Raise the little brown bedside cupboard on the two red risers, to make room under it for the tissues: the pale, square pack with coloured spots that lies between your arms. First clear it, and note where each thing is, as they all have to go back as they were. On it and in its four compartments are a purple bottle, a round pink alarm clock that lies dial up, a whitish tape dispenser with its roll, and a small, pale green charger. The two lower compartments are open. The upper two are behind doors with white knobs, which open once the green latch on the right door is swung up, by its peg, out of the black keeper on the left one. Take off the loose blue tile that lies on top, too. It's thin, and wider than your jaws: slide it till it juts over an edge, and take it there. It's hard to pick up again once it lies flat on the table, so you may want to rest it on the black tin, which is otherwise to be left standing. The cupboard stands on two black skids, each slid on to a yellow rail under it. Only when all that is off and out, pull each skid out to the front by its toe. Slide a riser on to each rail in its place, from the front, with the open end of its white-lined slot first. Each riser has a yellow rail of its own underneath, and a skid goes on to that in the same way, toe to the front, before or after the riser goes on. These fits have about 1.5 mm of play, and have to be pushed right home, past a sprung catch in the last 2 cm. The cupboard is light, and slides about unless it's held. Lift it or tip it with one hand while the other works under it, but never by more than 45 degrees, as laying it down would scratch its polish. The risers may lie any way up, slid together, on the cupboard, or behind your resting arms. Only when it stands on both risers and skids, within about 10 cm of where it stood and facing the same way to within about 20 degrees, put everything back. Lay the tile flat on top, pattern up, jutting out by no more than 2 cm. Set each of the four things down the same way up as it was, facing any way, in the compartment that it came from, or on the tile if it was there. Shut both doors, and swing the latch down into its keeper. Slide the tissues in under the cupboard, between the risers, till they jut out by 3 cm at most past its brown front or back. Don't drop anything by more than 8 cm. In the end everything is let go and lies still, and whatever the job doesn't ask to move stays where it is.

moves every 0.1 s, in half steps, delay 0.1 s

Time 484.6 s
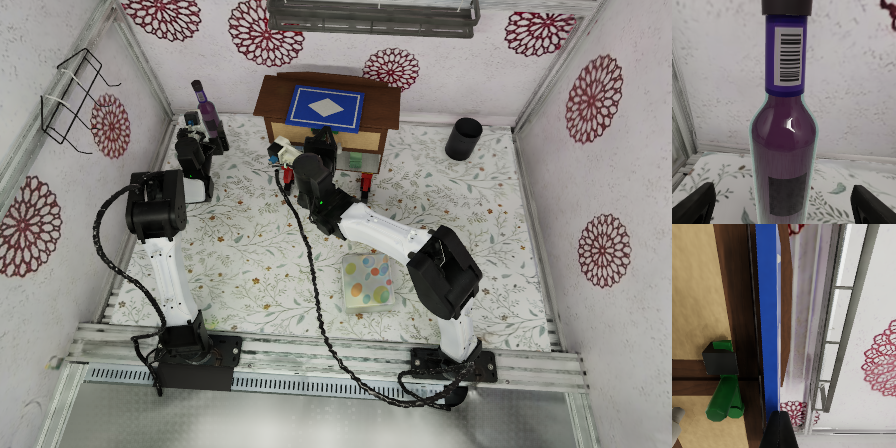C564 R498662394516499599501400499000 L408710440493507599600500507083

R504508530
R504510528
R501512518
R501512514
R501514512498496496500
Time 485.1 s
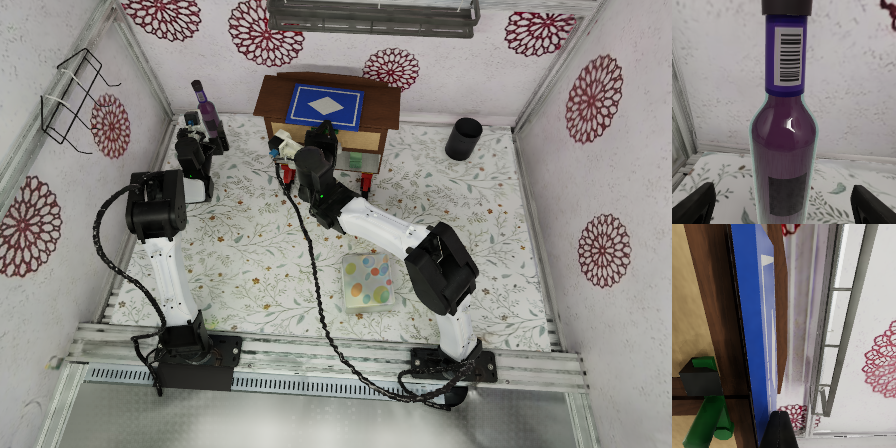C564 R499661397516498599502400498000 L408710440493507599600500507083

R503514512
R503514512
R503514510
R502514502
R499514492
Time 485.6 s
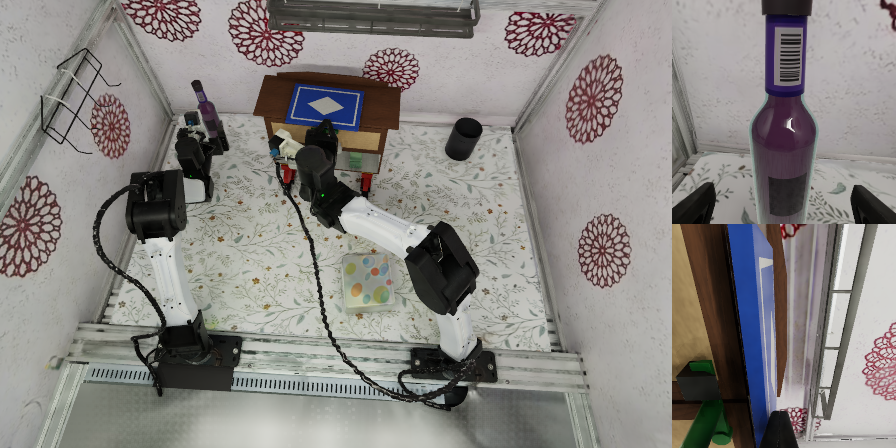C564 R499661398514498599502400498000 L408710440493507599600500507083

R499516478
R498516468
R500516464496500494500
R498514462494500494500
R498508464496502496500
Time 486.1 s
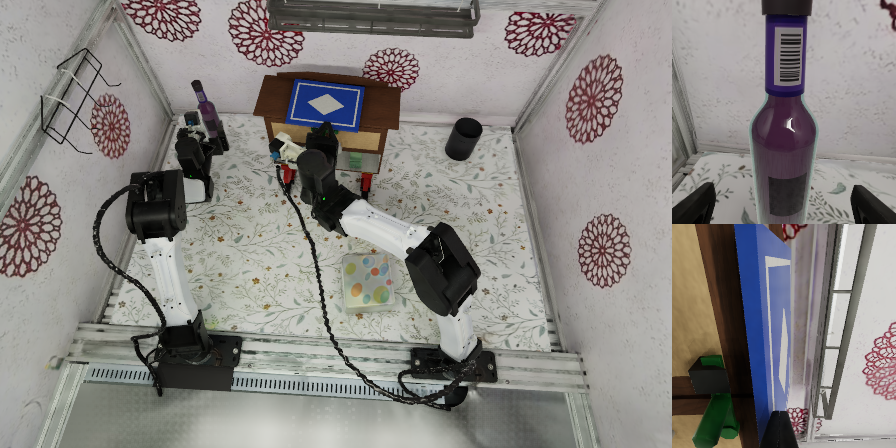C564 R499662396513497599503400497000 L408710440493507599600500507083

R500508466496502496500
R502510466496502494500
R504498466
R506484466
R508474469
